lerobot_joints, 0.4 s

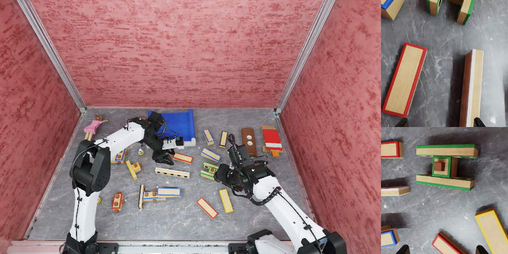R joints 20 65 47 -45 -10 42, 243 -189 123, 36 31 -88, -26 -87 -42, 57. L joints -26 124 100 -56 34 61, 364 21 77, -12 -56 -82, -99 5 12, 56. Camera -126 -62 893, 64 0 -77, 0 -100 0
{"right_j1.pos": 19.6, "right_j2.pos": 64.5, "right_j3.pos": 46.7, "right_j4.pos": -45.1, "right_j5.pos": -9.9, "right_j6.pos": 41.8, "right_grip.pos": 59, "left_j1.pos": -26.1, "left_j2.pos": 124.1, "left_j3.pos": 99.6, "left_j4.pos": -55.8, "left_j5.pos": 34.5, "left_j6.pos": 61.4, "left_grip.pos": 58}

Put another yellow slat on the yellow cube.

{"right_j1.pos": 21.6, "right_j2.pos": 69.5, "right_j3.pos": 50.8, "right_j4.pos": -55.1, "right_j5.pos": -6.0, "right_j6.pos": 31.0, "right_grip.pos": 60, "left_j1.pos": -21.4, "left_j2.pos": 112.4, "left_j3.pos": 89.0, "left_j4.pos": -53.9, "left_j5.pos": 24.8, "left_j6.pos": 54.3, "left_grip.pos": 60}
